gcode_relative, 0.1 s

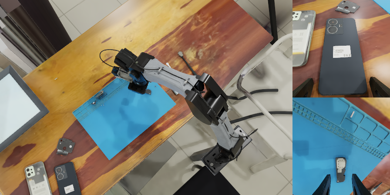R 422 -132 48, 7 1 -100, 49 -87 2, 36. L 232 359 20, 72 -30 -63, -38 -93 0, 91. Camera 152 61 1090, 20 -17 -97, -65 -76 0

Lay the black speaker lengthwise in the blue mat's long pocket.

T1 G91 G1 X-1.4 Y-0.4 Z-6.8 A-0.1 B0.8 C0.0 S37.0
T2 G91 G1 X1.2 Y1.1 Z4.0 A0.5 B-0.8 C0.0 S92.0
